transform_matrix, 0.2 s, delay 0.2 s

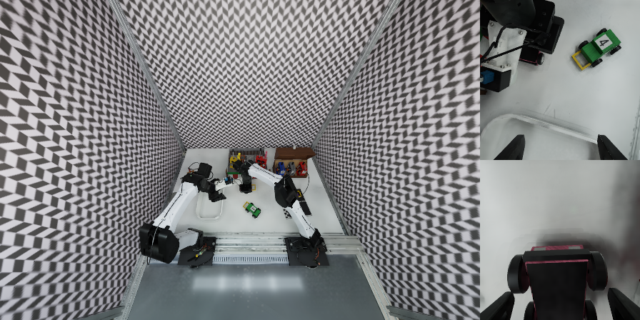R 341 27 41, 2 1 -100, 100 0 2, 80. L 231 166 179, 14 -55 -83, -97 -26 0, 63. Camera -112 59 896, 63 1 -77, 0 -100 -1
right matrix: 0.003 1.000 0.017 0.341 1.000 -0.003 0.013 0.027 0.013 0.016 -1.000 0.041; gripper: 0.080
left matrix: 0.218 -0.965 0.145 0.231 -0.796 -0.262 -0.545 0.166 0.564 0.004 -0.826 0.179; gripper: 0.063

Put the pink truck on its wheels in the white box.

right matrix: 0.003 1.000 0.009 0.340 1.000 -0.003 0.004 0.025 0.004 0.009 -1.000 0.036; gripper: 0.077
left gripper: 0.064
